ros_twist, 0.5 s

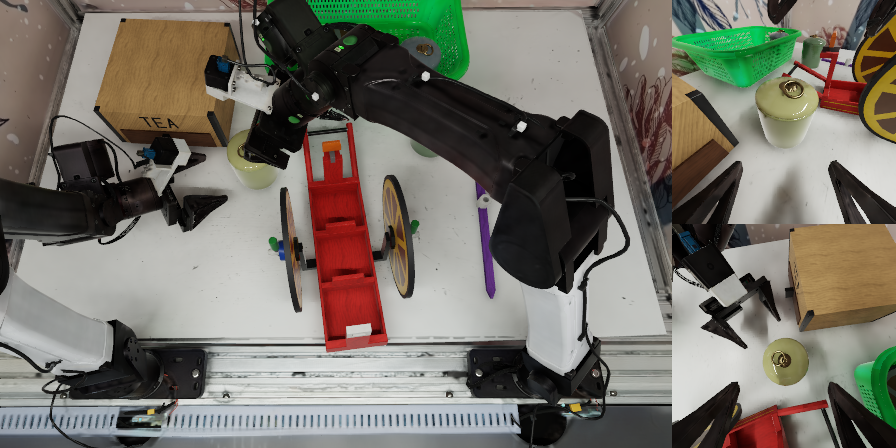R 349 117 157, 12 60 -79, 98 -20 -1, 87. L 316 221 54, 45 -81 -39, -87 -50 3, 86. Camera -1 0 700, 34 0 -94, 0 -100 0

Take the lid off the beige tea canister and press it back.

right_twist: {linear: {x: 0.012, y: 0.021, z: -0.036}, angular: {x: 0.00, y: 0.00, z: 0.00}}
right_gripper: {position: 0.087}
left_twist: {linear: {x: 0.027, y: -0.038, z: -0.012}, angular: {x: -0.21, y: -0.14, z: 0.00}}
left_gripper: {position: 0.087}
